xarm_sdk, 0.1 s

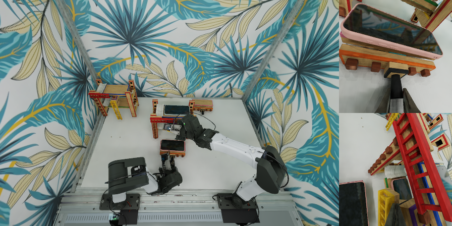R 337 30 198, 60 57 -56, 78 -25 58, 0. L 203 34 21, 85 -25 -46, -8 -93 36, 18. Camera -114 65 896, 62 -2 -78, -1 -100 2
right.set_servo_cartesian([336.8, 29.7, 198.2, 134.1, -36.2, 103.7])
right.set_gripper_position(0)
left.set_servo_cartesian([202.6, 33.7, 21.0, 142.0, -54.6, 27.4])
left.set_gripper_position(161)

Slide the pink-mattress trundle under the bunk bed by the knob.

right.set_servo_cartesian([337.0, 30.0, 198.5, 134.0, -36.2, 103.7])
left.set_servo_cartesian([211.3, 31.5, 22.2, 141.0, -54.5, 28.0])
left.set_gripper_position(0)
